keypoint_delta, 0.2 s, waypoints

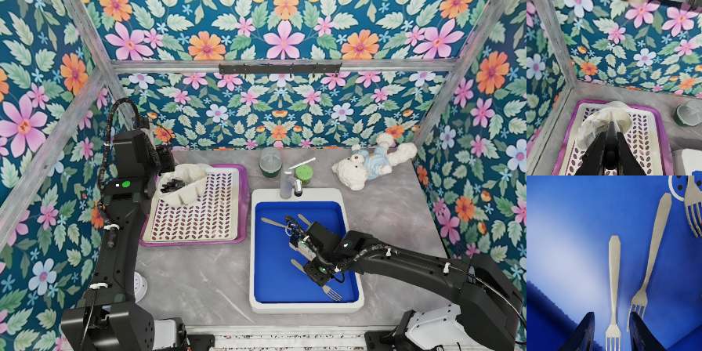R 142 822 301, -21 96 18, 67 0 74, 33. L -288 554 534, -8 44 90, 99 -7 13, 10. Camera 892, -1 78 63, 100 1 0

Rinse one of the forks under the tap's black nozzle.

R499500499507502502502502496 L497498502491499501511497504
